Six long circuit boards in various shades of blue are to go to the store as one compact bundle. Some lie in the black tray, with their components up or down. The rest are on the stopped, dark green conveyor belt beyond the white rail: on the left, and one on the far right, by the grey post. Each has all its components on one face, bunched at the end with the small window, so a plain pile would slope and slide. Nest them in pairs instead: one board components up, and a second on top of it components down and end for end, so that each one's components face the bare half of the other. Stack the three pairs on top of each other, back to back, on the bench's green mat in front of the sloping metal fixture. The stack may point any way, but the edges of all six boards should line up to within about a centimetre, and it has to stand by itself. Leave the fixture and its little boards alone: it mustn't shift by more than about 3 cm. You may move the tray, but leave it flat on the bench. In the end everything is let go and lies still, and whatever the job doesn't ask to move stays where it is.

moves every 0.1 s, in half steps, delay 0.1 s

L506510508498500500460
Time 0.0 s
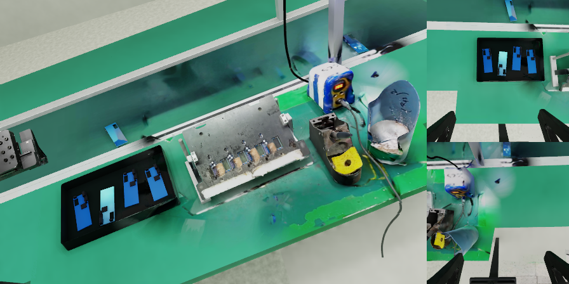C546 R597602410481588544595504532095 L385599349486587547595498532095

L511522515498500500460
L519536525496498499474
L522544530496496499495
L524548539496494499500
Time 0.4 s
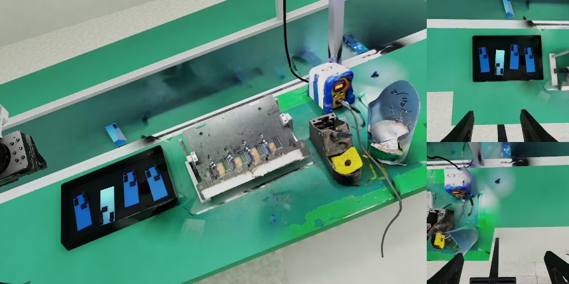C546 R597602410481588544595504532095 L389605352488588545595497530052

L525554543496494499500
L525558549496492499500
L525562551494490499500
L522562553494490501500
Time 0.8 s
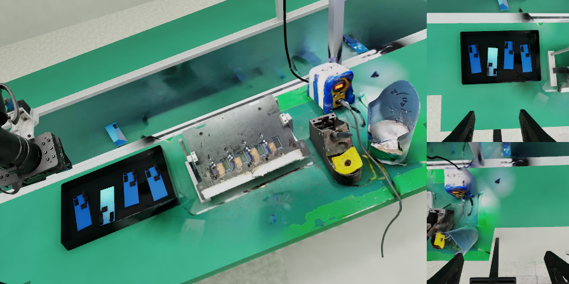C546 R597602410481588544595504532095 L395615358490591541596497529052

L523562551494490501500
L523562551494490501500
L525562551492490498500
L525562551492490498500
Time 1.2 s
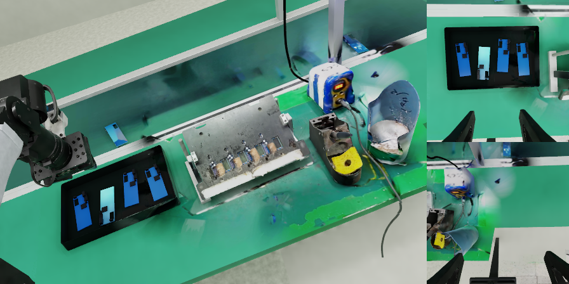C546 R597602410481588544595504532095 L401625366491593536595498530052

L527564550490490498500
L528566546488492499500
L528566546486492499500
L528566546486492499500
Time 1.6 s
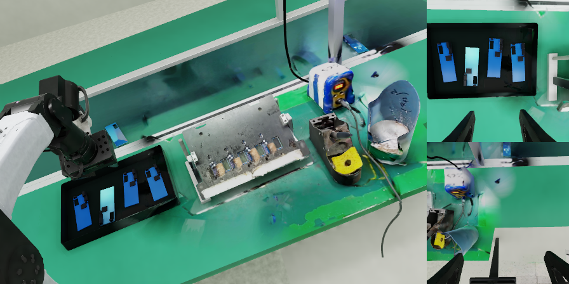C546 R597602410481588544595504532095 L406637373492595529595498531052

L527562548486492497500
L529554550488492497500
L527546550490492498500
L520532536492492498500
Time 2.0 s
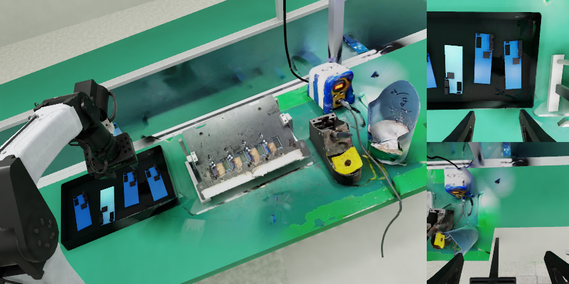C546 R597602410481588544595504532095 L412648380494598521594499533052

L516526529492494498500
L513522522492494498500
L515522522492496498500
L512518511492496500500
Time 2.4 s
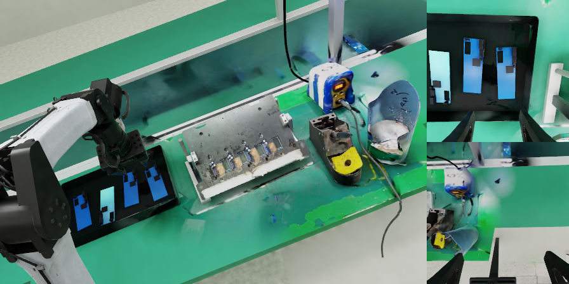C546 R597602410481588544595504532095 L414653385494598518594499534052

L511516507492496498500
L509514506492496498500
L508514508492498498500
L509514506492498498500
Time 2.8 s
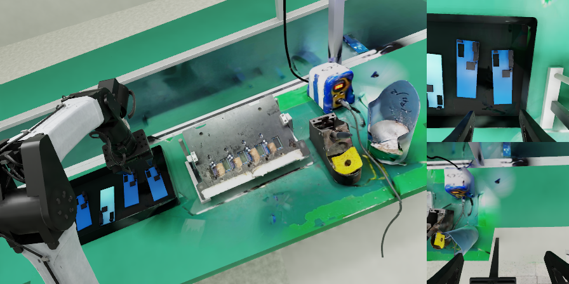C546 R597602410481588544595504532095 L415655387495598517594499535052

L512514503492498498500
L512514503492498498500
L510510502492498498500
L508508500492498498500
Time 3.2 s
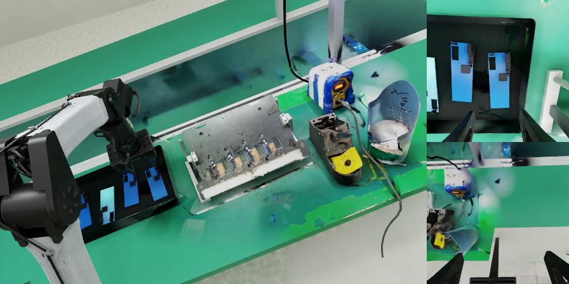C546 R597602410481588544595504532095 L417657389495599515594499535052

L505508497492498500500
L503506495492498500500
L504506493492498500500
L502504490492498500500
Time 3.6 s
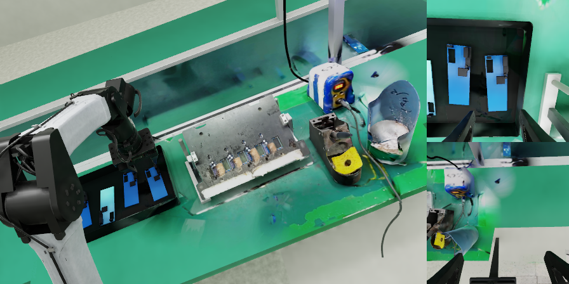C546 R597602410481588544595504532095 L417658390495599515594499535052

L503502488492498500500
L503502488492498500500
L502502490492498500500
L502504490494498501500
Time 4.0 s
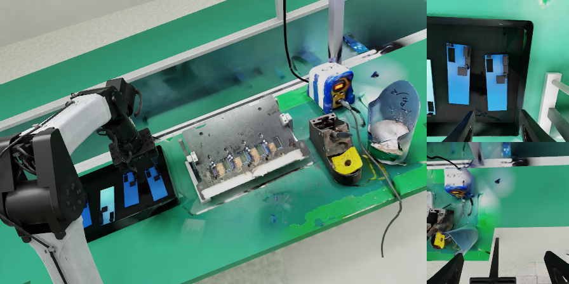C546 R597602410481588544595504532095 L417658390495599514593499536052

L500504492
L499504494
L499502496
hold
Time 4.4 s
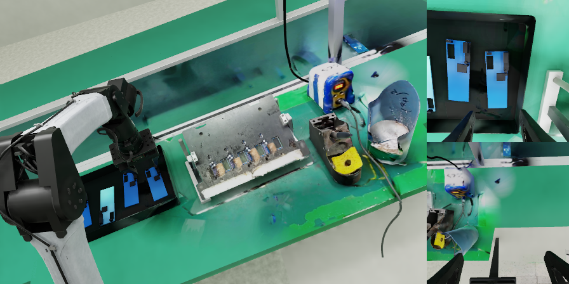C546 R597602410481588544595504532095 L417658389495599512593500536052

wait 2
L498514501
L497528503
L497546503
L497562505
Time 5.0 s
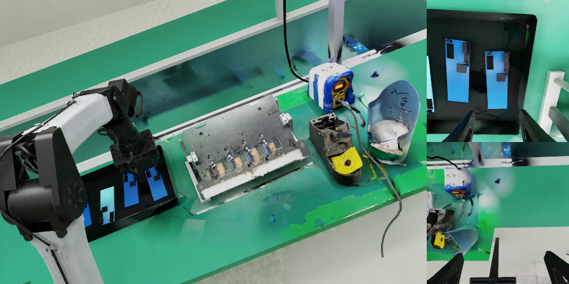C546 R597602410481588544595504532095 L417660389495599512593500536052

L497548505
L495542511
L495536513
L495538511
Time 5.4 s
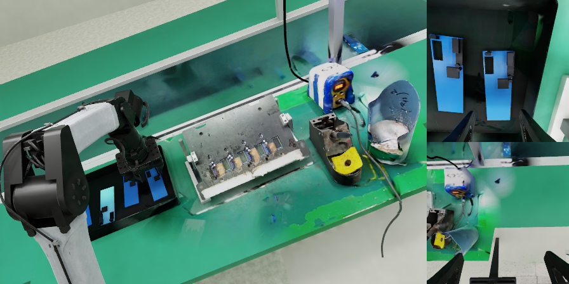C546 R597602410481588544595504532095 L417667388495599510593501536052

L496532507
L496528507
L496522507
L497524505
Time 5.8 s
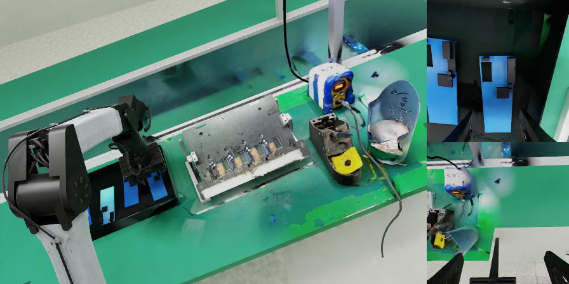C546 R597602410481588544595504532095 L417671389495599511593500536052

L497524503
L497524503
L497524503
L496520501
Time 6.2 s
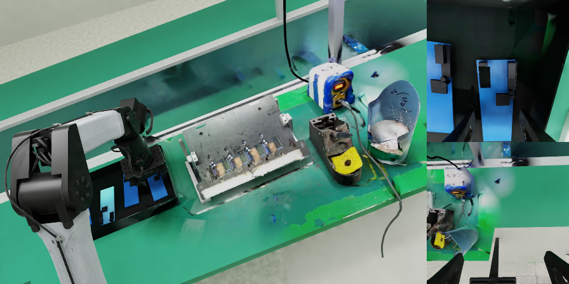C546 R597602410481588544595504532095 L417674390495599511593500536052

L496518501
L496514501
L498510501
L498510500
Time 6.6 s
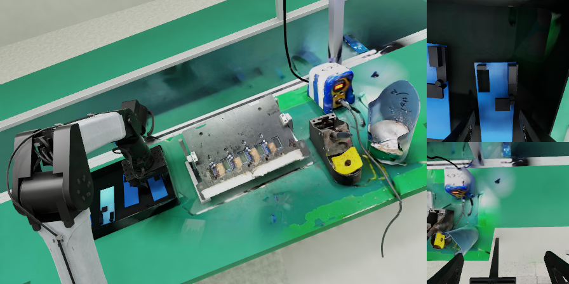C546 R597602410481588544595504532095 L417675390495599512593500536052

L497508497
L497508497
L497506497
hold
